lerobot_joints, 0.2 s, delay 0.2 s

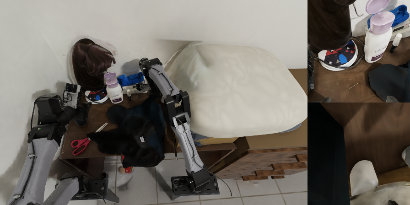R joints 22 146 143 -88 18 -52, 462 -114 79, 7 -29 -95, 96 -24 14, 54. L joints 7 55 45 -24 19 12, 319 240 229, 82 -21 -53, -26 -97 -1, 56. Camera -95 -48 849, 55 -3 -83, -4 -100 1
{"right_j1.pos": 22.2, "right_j2.pos": 146.2, "right_j3.pos": 142.6, "right_j4.pos": -88.4, "right_j5.pos": 17.6, "right_j6.pos": -52.3, "right_grip.pos": 58, "left_j1.pos": 7.3, "left_j2.pos": 54.9, "left_j3.pos": 45.4, "left_j4.pos": -23.8, "left_j5.pos": 19.3, "left_j6.pos": 12.2, "left_grip.pos": 61}

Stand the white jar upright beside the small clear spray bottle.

{"right_j1.pos": 21.8, "right_j2.pos": 150.8, "right_j3.pos": 145.9, "right_j4.pos": -89.9, "right_j5.pos": 21.1, "right_j6.pos": -52.6, "right_grip.pos": 60, "left_j1.pos": 7.3, "left_j2.pos": 54.9, "left_j3.pos": 45.4, "left_j4.pos": -23.8, "left_j5.pos": 19.3, "left_j6.pos": 12.2, "left_grip.pos": 61}
